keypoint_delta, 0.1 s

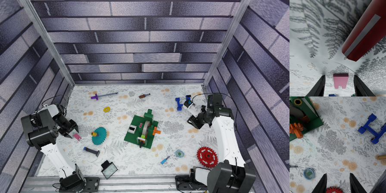R 265 697 399, -29 87 41, 74 -7 67, 40. L -470 885 396, 21 97 -16, 61 0 79, 50. Camera 903, 0 78 63, 100 0 0

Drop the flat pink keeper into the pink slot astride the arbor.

R500500500497500497503500503 L504505500505500504499500496
